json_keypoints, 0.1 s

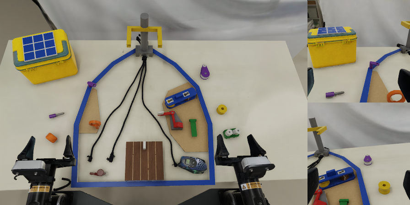R 184 -280 213, 99 6 -11, 5 -99 -15, 99. L 185 299 202, 100 4 -9, 3 -100 -3, 99. Camera 9 14 857, 42 -5 -90, -2 -100 5
{"right": {"points": [64.5, -287.3, 227.0, 180.8, -220.7, 222.3, 186.3, -338.7, 204.7]}, "left": {"points": [65.1, 294.3, 213.1, 186.6, 239.1, 200.2, 182.5, 358.4, 203.9]}}

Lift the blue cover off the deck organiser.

{"right": {"points": [70.3, -285.3, 241.9, 185.2, -220.4, 228.5, 191.1, -331.9, 213.4]}}
